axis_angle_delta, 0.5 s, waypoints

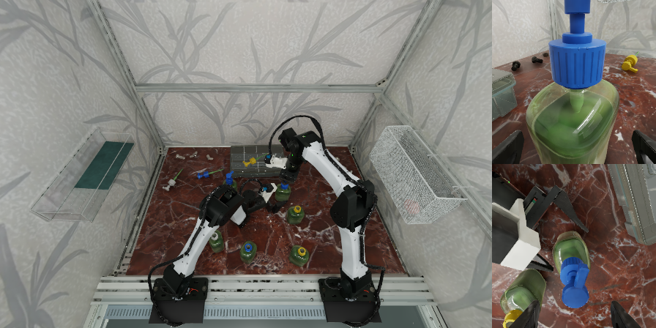R 397 -110 173, 12 9 -99, 92 -39 8, 58. L 392 -97 42, 44 -90 -4, -90 -44 2, 92. Camera -115 56 886, 64 1 -77, 1 -100 -1

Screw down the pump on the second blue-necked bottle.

right position: 0.1 -0.3 -0.3; rotation: -0.96 -0.01 -0.27 1.9; gripper: 5.8
left position: 0.1 -0.2 0.4; rotation: -0.32 -0.89 -0.31 1.8; gripper: 9.2
